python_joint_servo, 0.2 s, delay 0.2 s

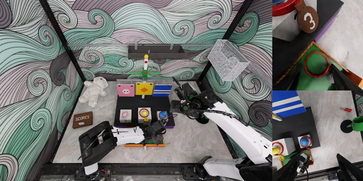R joints 28 80 81 -72 15 40, 279 -199 223, 40 -8 -91, -24 -97 -2, 97. L joints -64 107 60 -12 -7 -12, 210 -76 29, 34 -40 -85, -76 -65 0, 73. Camera -55 59 792, 65 0 -76, 0 -100 0
right.servo_j([0.486, 1.397, 1.405, -1.254, 0.258, 0.697])
right.gripper.move(0.097)
left.servo_j([-1.109, 1.868, 1.047, -0.213, -0.124, -0.213])
left.gripper.move(0.073)

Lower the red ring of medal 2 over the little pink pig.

right.servo_j([0.486, 1.397, 1.405, -1.254, 0.258, 0.698])
left.servo_j([-1.105, 1.893, 1.051, -0.194, -0.122, -0.203])
